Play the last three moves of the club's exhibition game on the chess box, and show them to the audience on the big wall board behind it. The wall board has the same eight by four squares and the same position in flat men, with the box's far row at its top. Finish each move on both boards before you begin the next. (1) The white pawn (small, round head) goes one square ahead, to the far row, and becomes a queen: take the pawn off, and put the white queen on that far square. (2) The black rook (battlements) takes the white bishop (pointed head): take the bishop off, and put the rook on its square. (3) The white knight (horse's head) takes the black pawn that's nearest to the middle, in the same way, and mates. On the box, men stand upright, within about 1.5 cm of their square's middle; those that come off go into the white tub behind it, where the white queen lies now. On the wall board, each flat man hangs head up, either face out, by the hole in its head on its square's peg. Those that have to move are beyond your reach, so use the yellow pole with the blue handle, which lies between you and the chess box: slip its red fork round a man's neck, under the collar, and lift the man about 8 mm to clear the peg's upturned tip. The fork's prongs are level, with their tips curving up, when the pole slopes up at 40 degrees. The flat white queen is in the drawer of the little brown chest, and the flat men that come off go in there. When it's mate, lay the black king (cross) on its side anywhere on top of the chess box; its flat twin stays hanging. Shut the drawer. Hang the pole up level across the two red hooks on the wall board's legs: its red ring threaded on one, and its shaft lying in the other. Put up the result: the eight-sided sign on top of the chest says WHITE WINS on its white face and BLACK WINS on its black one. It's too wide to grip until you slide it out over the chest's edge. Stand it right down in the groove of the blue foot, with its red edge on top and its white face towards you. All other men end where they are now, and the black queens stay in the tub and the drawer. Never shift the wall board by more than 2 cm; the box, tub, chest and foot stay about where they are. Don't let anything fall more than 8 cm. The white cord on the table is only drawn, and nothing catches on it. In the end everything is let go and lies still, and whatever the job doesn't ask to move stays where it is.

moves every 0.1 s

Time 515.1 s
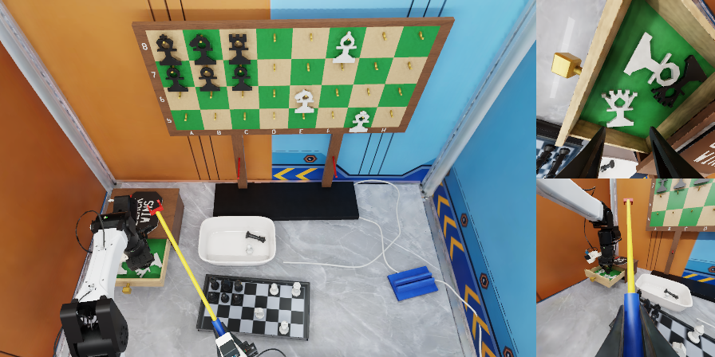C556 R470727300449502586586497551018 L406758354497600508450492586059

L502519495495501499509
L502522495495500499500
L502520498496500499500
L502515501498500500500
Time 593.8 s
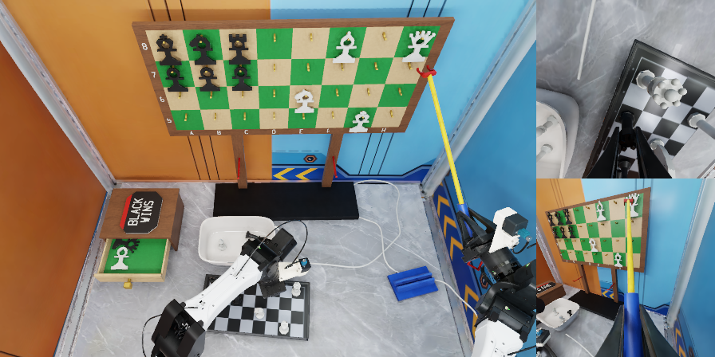C556 R607678349466496594594501534018 L503766335515599504530499404021

hold
hold
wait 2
L501500500501501500528
L501500499501501500528
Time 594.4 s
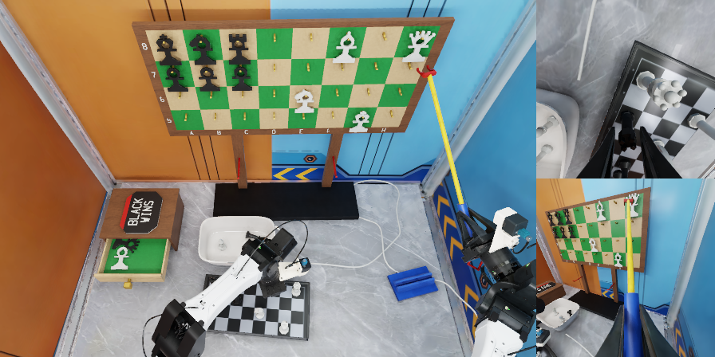C556 R607678349466496594594501534018 L503766335515599504529499404040

L500500500501501500516
hold
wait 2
L497490499502500498500
L496481497503500497500
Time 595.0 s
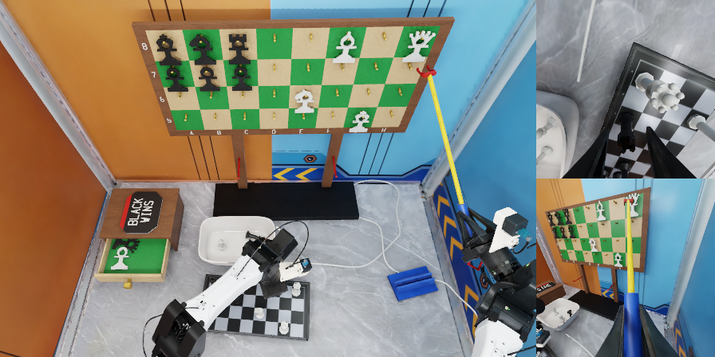C556 R607678349466496594594501534018 L503767335515599504529499404048

R490498501501503499490 L497466498506500495500
R480497501503505499490 L501448503511500491500
R482497500503506499490 L502450504511500491500
R472497499504506498490 L489455502510495492500
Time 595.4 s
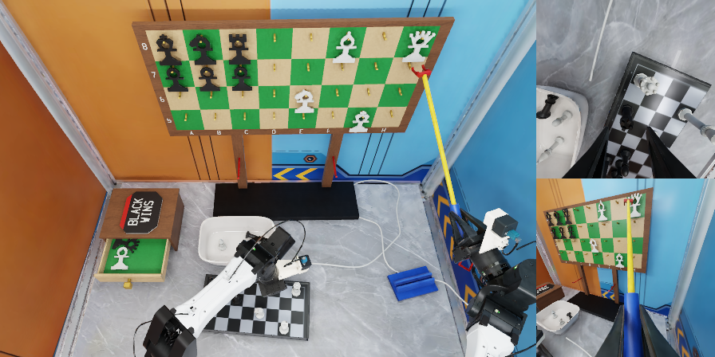C556 R602678349469495595595501531018 L503757335521597511529504404048

R470497499505509498490 L475465499508491494500
R467501499504509499490 L467471497507488495500
R466501499504510499490 L463470499508484493506
R470500500503512499490 L461469500509481492506
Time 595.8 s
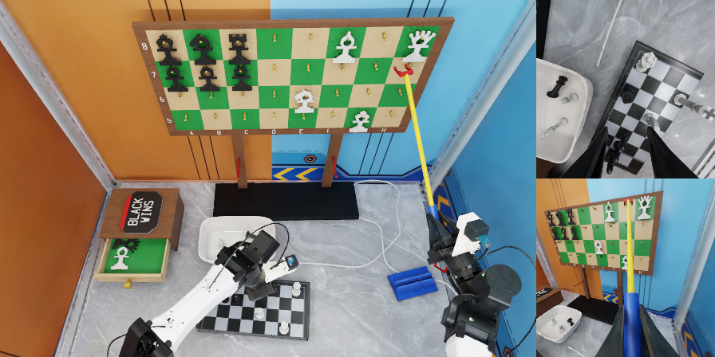C556 R589678348473492596596500527018 L494752332522596516537507407052

R473503501502513499490 L462472499508481492500
R478504501502512499490 L462473499508481491500
R484506501501512500490 L461475498508480491500
R488507502500511500490 L462477497507481492500
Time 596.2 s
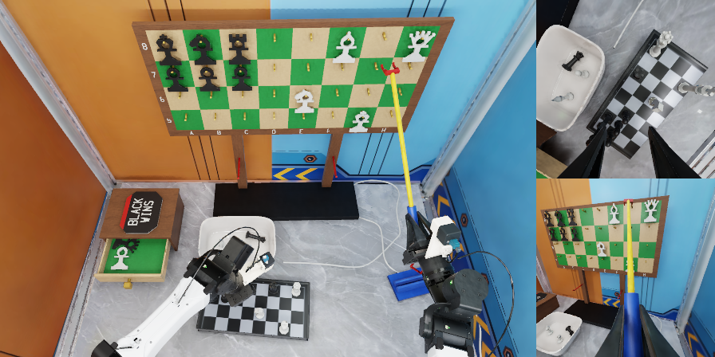C556 R578678347480490597598499520018 L481746329524594524553508415054

R482506502500511500490 L461476497508480492500
R475504500500512499490 L461476497508480492500
R472504499500512499490 L461479496507481492500
R477502498501512499490 L460478495508481492506
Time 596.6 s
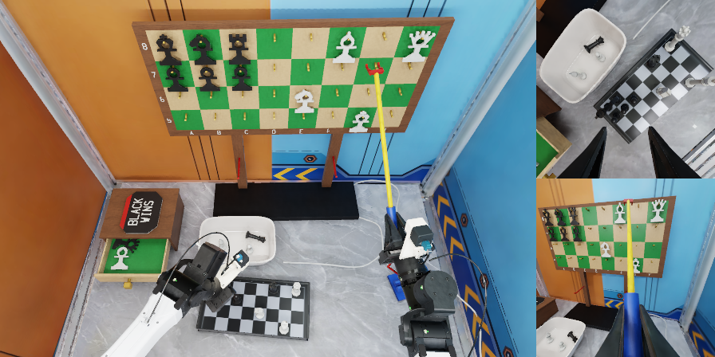C556 R566678347484489598599498515018 L469741327525591533567508426055

R484502499501513500490 L459479495508481493506
R488502500502513500490 L460480494507481493500
R484497499502512500490 L460481492506481493500
R480493499503512501490 L459483489505482493500
